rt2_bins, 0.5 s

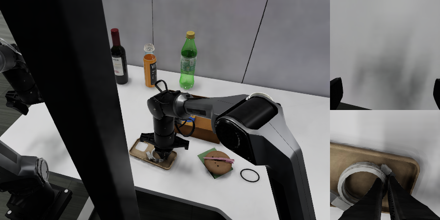R 236 35 22, -1 -1 -100, 5 -100 1, 6. L 211 422 131, 15 8 -99, 23 -97 -4, 99. Camera -183 -91 653, 68 20 -70, 29 -96 0

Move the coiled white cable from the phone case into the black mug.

0 129 129 159 128 128 130 255 128 128 128 128 128 128 0
